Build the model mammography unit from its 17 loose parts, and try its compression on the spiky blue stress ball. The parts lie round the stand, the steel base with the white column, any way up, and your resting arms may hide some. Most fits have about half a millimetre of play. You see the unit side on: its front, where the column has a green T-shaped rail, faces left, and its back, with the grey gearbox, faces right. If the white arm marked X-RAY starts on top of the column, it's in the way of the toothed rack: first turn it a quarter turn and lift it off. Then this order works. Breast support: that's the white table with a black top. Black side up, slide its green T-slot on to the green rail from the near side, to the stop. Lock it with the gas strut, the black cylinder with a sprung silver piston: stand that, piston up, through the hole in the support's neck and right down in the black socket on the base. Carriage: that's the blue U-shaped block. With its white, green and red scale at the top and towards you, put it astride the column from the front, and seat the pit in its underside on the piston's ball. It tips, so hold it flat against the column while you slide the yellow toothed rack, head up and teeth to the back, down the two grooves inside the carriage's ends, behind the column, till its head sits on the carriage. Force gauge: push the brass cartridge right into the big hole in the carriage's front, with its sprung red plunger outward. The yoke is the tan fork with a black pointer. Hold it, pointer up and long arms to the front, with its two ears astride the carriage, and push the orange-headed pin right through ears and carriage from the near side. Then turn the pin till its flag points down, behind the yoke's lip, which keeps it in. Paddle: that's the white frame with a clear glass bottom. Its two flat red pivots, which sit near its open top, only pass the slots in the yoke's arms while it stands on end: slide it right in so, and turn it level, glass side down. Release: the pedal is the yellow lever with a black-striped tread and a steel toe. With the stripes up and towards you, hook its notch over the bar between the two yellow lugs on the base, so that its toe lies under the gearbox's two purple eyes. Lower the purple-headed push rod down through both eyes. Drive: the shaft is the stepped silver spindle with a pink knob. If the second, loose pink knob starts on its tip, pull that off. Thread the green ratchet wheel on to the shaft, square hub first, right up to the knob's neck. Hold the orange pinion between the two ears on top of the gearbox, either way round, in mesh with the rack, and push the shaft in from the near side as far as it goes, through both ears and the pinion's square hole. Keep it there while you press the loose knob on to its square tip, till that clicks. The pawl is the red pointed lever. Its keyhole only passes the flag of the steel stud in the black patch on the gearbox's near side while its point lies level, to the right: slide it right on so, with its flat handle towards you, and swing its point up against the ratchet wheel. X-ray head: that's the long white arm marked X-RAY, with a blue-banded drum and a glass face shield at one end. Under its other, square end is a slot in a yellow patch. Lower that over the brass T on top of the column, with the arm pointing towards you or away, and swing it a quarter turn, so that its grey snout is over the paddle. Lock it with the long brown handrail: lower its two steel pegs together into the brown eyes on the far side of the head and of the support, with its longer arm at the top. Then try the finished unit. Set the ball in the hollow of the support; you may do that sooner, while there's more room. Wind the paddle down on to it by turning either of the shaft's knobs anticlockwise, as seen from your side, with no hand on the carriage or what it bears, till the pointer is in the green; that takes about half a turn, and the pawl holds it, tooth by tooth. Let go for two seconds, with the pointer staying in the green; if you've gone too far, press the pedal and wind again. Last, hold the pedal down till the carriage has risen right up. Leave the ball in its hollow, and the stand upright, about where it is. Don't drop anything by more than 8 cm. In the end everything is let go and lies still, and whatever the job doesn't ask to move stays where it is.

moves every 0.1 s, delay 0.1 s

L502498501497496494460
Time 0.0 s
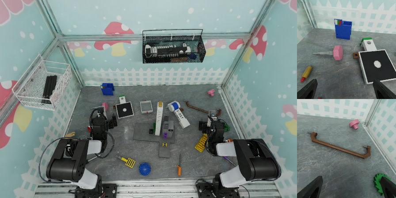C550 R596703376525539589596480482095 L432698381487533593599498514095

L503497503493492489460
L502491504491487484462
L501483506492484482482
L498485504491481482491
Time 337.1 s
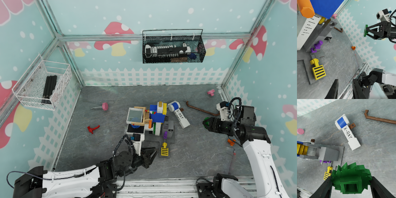C550 R573668349460569561590543510062 L509677320581521555552431450026

R465472492514506516490 L508459506522497497500
R465467492514508517490 L509456505524498497500
R461461491516509520490 L510452504527498496500
R463455493517511522490 L510449504528498496500
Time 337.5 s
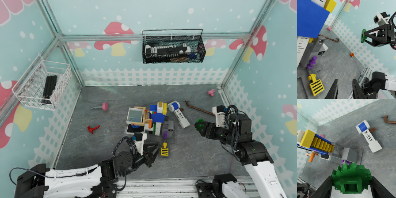C550 R559658341450553568582554518062 L511669321580509559553443437026

R466452496518513524490 L511447504529499496500
R470448500519516525490 L510446504530499496500
R472444501520517525490 L510446503530499496500
R473441499521519525490 L510447501530499496500
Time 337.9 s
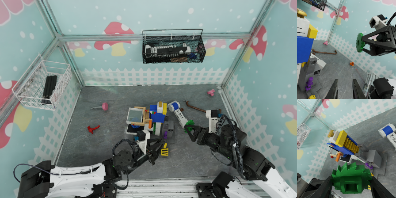C550 R542647333440534573571565528062 L515658322580494560553460425026

R474440496522520524490 L510446500530500496500
R487456502516519519490 L508453500526500496500
R503470509510518515490 L505462499521501497500
R515481514506516511490 L504471498516501497500
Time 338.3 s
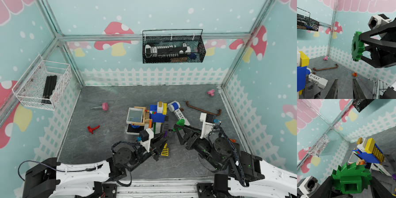C550 R530634328441512580562570535062 L518647323580479557553479418026

R512487509504510508490 L503476498513501498500
R507492505503505506490 L504478498511501498500
R504495503502503505490 L504478498510501498500
R502495502502502504490 L504479499510501497500
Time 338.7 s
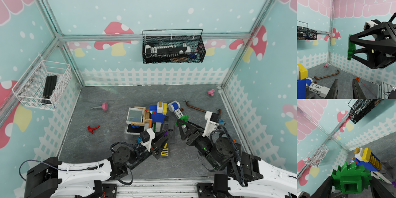C550 R533631331449507586562572531062 L519642323580473554553488416026

R501496501501501503490 L503484499507501498500
R500497501 L502488499505501498500
L501489499504501498500
L501489499503501497500
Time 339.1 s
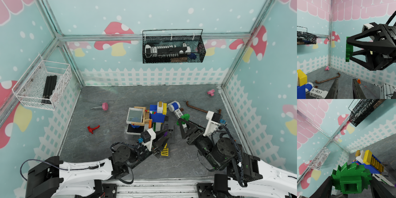C550 R534630331450504587560574531062 L520640323580470553553492415026

R499502499 L501489499503501498500
R499502499 L501490500503501498500
R499502499 L501492500502501498500
L501495500
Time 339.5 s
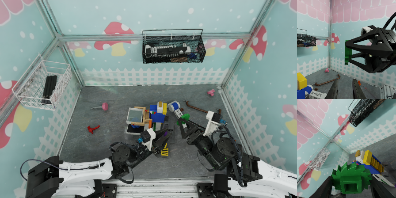C550 R534630331450504587560574531062 L520638323579468552552493415026

hold
hold
hold
hold
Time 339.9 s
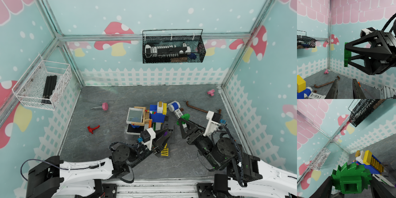C550 R534630331450504587560574531062 L520637322579467551552493415026

hold
L508497506500501501500
L515493510500501502500
L519492512499502503500
L516498507499502503500
L514504505498502504500
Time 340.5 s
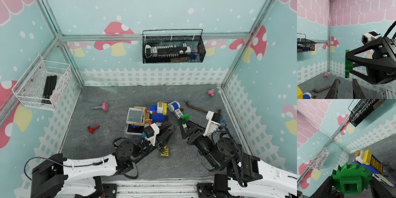C550 R534630331450504587560574531062 L524633326579465550552494415026

L513507505498502504500
L512505506498501503500
L511504506498501503500
L509504504498501503500
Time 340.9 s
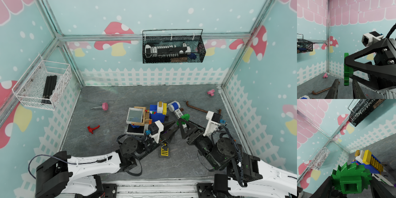C550 R534630331450504587560573531062 L527632327580466549551495414026

L508504504498501502500
L509505504497501502500
L509506505497500502500
L507505504497500502500
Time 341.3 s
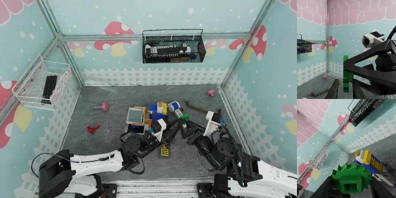C550 R534630331450504587560573531062 L530632328581466549550496414026

L504505503497500502500
L502506502497500502500
L502507502497500502500
L501507501497500502500
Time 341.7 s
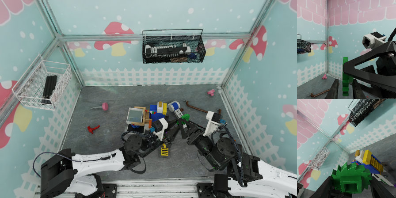C550 R534630331450504587560573531062 L530631329581466549550496414026

L501507502497500502500
L501506501
L501505501
L500502501
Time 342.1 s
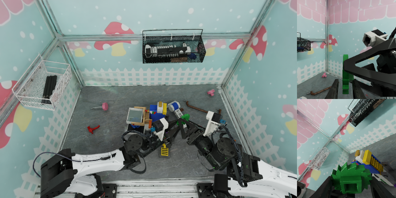C550 R534630331450504587560573531062 L531632329581468549550495414026

hold
hold
hold
hold
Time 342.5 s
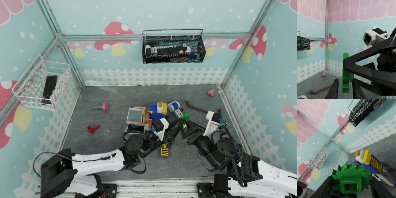C550 R534630331450504587560573531062 L531633329581469549550494414026

L499500499501500500474
L499500500501500500474
L498500503500498500485
L498500503500498500485
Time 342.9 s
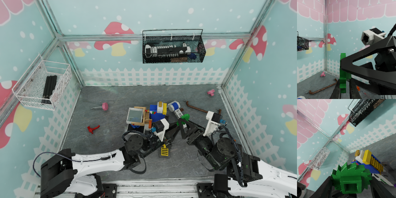C550 R534631331450504587560573531062 L532633328582469548549495413016

L498500503500498500485
L498500503
L498500503
L498500502
L498500502
L498500502
L498500502
L498500502
L498500502
L498500502
L498500502
L498500502
L498500502
L498500502
L498500502500499499514
L498500502500499499506
L498500502
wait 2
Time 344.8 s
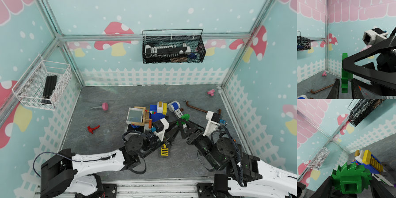C550 R534631331450505587561573531062 L531633329581469549550494414022

hold
hold
hold
hold
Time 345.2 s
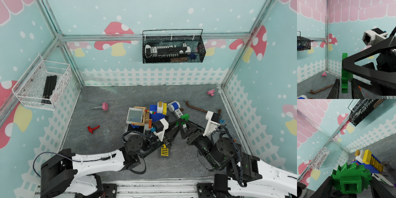C550 R534631331450505586560573531062 L531633329581469549550494414022

hold
hold
L499500499
L498502498501501501500
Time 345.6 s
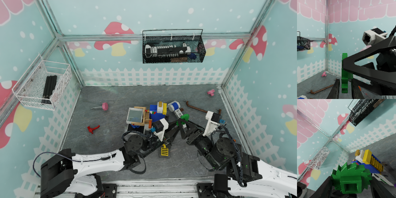C550 R534631331450505586560573531062 L531633329581469549550494413022

L498502498
L499502498
L499501499
hold
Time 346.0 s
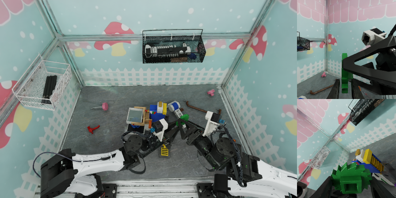C550 R533631331449505586560573532062 L531633329582468548549495413022

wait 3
R501499501
R501499501
R501499501
L505502494
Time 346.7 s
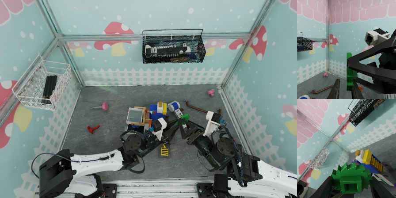C550 R534631331450504586560574531062 L529633330581469550551495414021

L504502495
L504502495
L504502495500502501479
L504502495500502501479
L501502500499500500492
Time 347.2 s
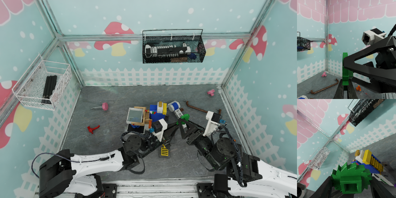C550 R534631331450504586560573531062 L530633328582469548550495413008

L501502500500500500492
L501502500500500500492
L501501500
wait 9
R500499500500500500521
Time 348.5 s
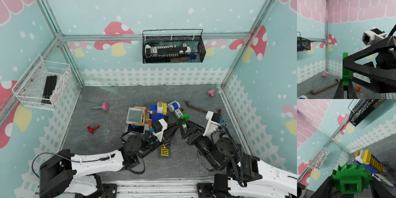C550 R534631331450504587561573531062 L530633329582468549550495413008

R500499500500500500521
R500499500500500501519
L501500498
L501499497
